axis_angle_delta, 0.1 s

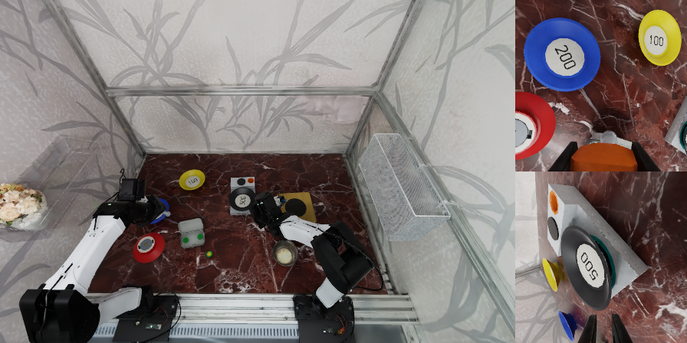R 348 -57 83, 60 43 -67, -55 -38 -74, 15. L 297 301 163, 49 -1 -87, 58 -74 34, 45. Camera -107 -85 905, 63 1 -78, 1 -100 -1

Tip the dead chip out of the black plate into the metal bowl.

right position: 0.5 0.3 -0.7; rotation: 0.59 -0.81 0.00 0.4; gripper: 1.5
left position: 0.0 0.0 0.0; gripper: 0.0
